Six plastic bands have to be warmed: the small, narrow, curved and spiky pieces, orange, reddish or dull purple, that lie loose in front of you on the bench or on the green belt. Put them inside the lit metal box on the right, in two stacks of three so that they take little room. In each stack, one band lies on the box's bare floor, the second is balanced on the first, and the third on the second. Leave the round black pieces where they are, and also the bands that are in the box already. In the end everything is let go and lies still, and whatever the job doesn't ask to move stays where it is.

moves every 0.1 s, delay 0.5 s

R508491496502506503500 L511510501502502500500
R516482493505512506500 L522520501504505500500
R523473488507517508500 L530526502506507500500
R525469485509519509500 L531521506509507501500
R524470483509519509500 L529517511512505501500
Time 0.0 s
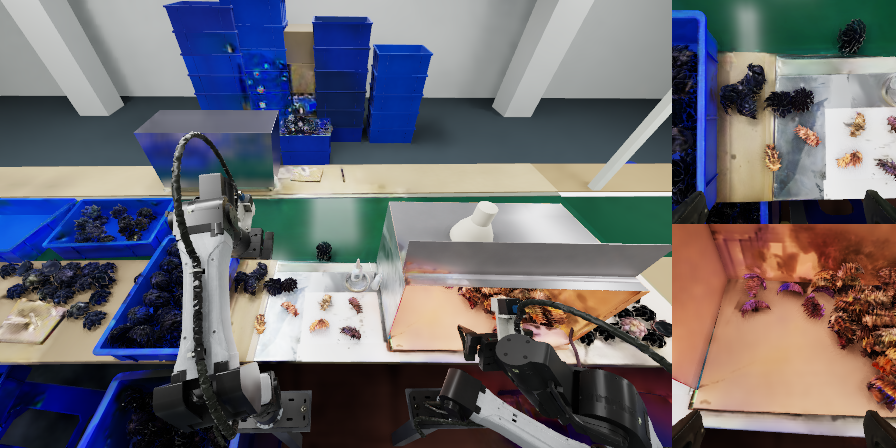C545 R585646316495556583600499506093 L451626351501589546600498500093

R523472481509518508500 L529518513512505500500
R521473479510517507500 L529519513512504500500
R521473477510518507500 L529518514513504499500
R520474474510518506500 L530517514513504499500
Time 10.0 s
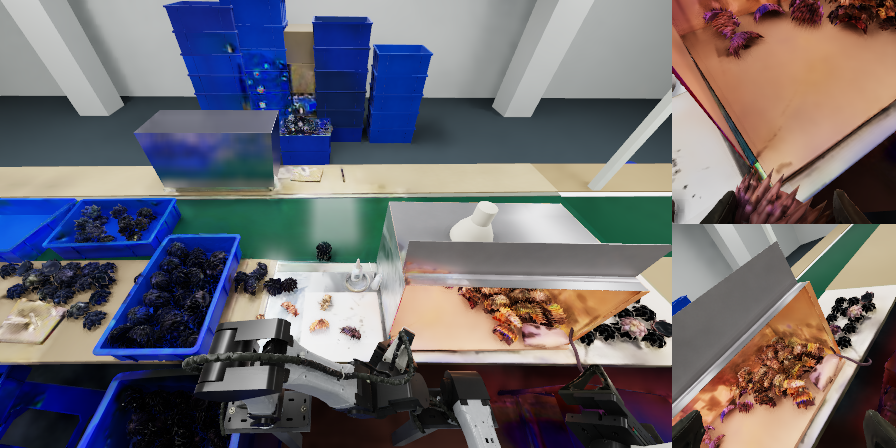C545 R607609275566517573561544435093 L552680314545552572585500447058

L532505524493499507490
L533505523493499507490
L534505522493499507490
L533507520494498507490
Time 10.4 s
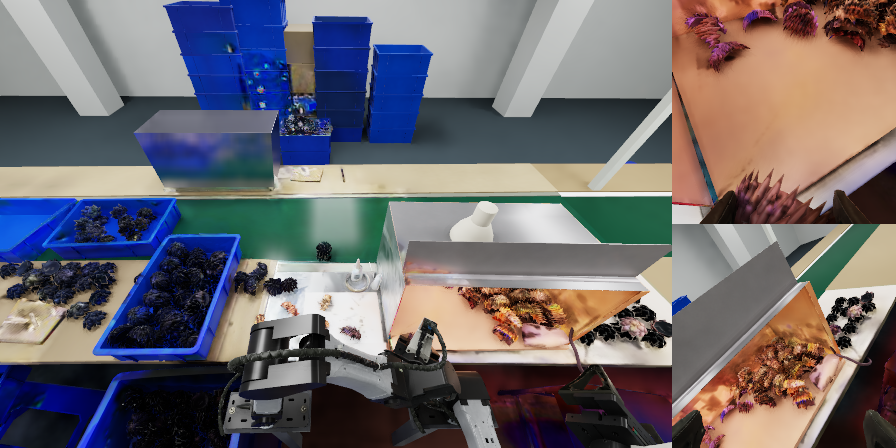C545 R607609275566517573561544435093 L562679321540555573588499453058

L532509518494498508490
L530511516494497508490
L526511514494497507490
L517510510494497507490
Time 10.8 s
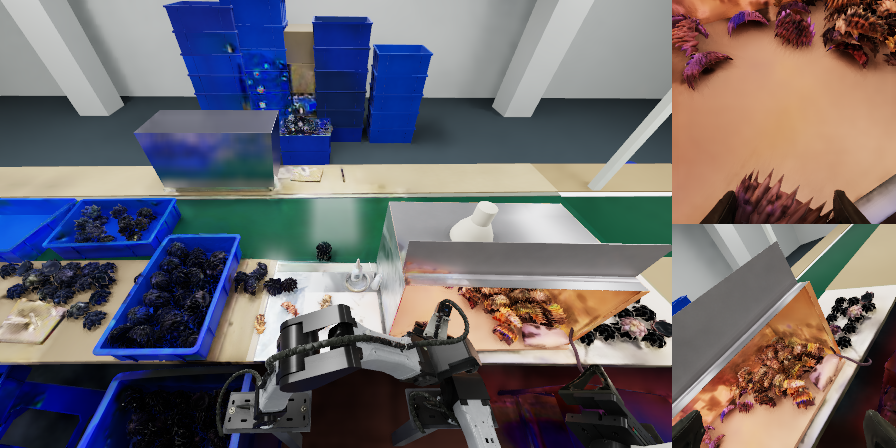C545 R607609275566517573561544435093 L576681331536561571590498456058

L510513507495496506490
L505515505496496506490
L504516504496496505490
L502514504497497505490
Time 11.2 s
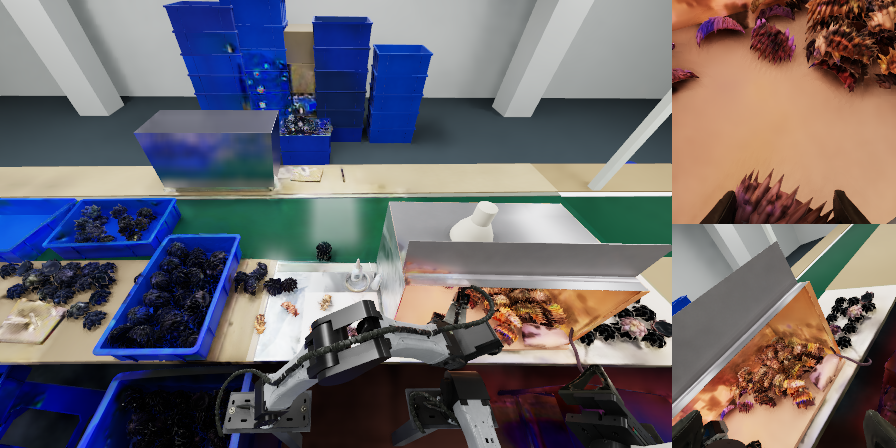C545 R607609275566517573561544435093 L589683337532565569591498459058

L502510504497497504490
L501507504498497503490
L502505504498497502490
L499507503498498503490
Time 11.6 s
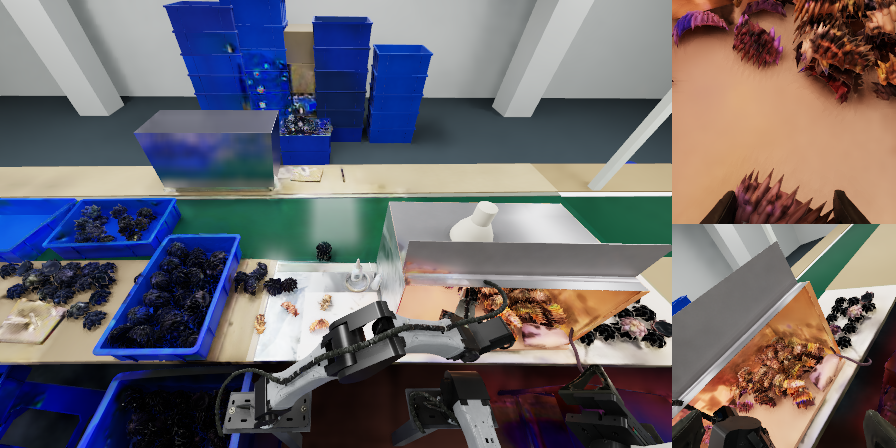C545 R607609275566517573561544435093 L592687338529568568592499461058

L498509503499498503490
L497508502499499503490
L497505502
L498502502
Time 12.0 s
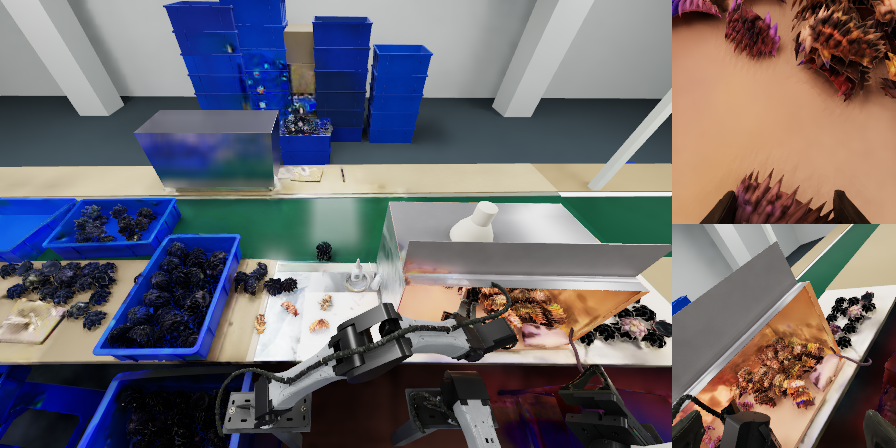C545 R607609275566517573561544435093 L594689339527569567593500464058

L498501502
L498501502
L498501502
L498501502
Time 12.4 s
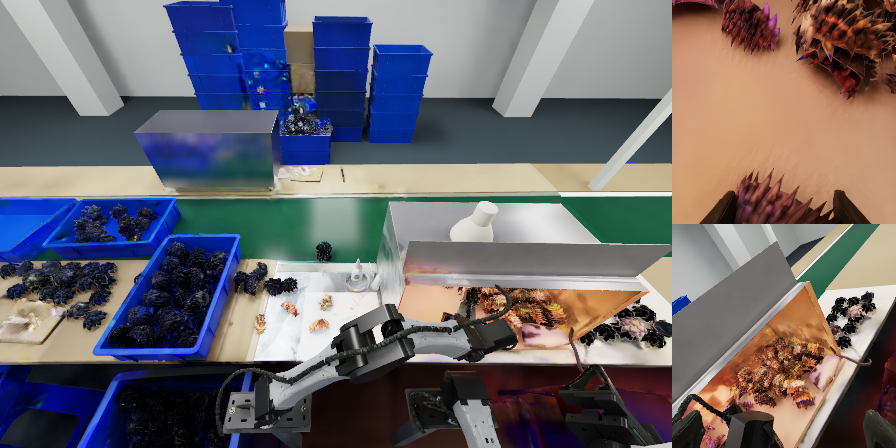C545 R607609275566517573561544435093 L594691339525570567593500464058

L498501502
L498501501
hold
hold
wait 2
